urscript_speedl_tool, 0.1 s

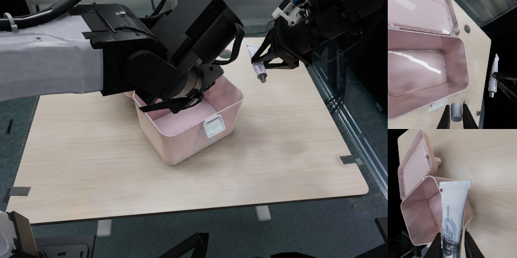R 161 373 482, -55 79 27, 83 56 7, 26. L 19 338 374, 23 67 70, 72 -61 34, 14. Camera 566, 3 79 61, 100 -4 0

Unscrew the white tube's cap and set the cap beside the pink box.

speedl(in_tool([0.013, -0.014, 0.002, 0.13, -0.03, -0.72]), a=5) # right
rq_move(197) # right
speedl(in_tool([0.090, -0.093, -0.033, 0.38, -0.22, 0.01]), a=5) # left
rq_move(227) # left
